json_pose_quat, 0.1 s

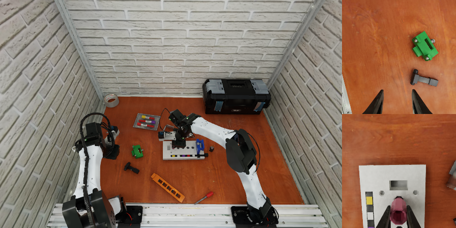R 330 60 60, -1 34 -94, 100 2 0, 20. L 249 357 133, 36 -7 -93, -19 -98 0, 38. Camera -118 80 895, 62 0 -78, 0 -100 1
{"right": {"position": [0.330, 0.060, 0.060], "rotation": [0.123, -0.689, -0.704, -0.118], "gripper": 0.020}, "left": {"position": [0.249, 0.357, 0.133], "rotation": [0.018, 0.978, -0.092, 0.186], "gripper": 0.038}}

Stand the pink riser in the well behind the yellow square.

{"right": {"position": [0.330, 0.061, 0.056], "rotation": [0.132, -0.688, -0.703, -0.125], "gripper": 0.000}, "left": {"gripper": 0.039}}
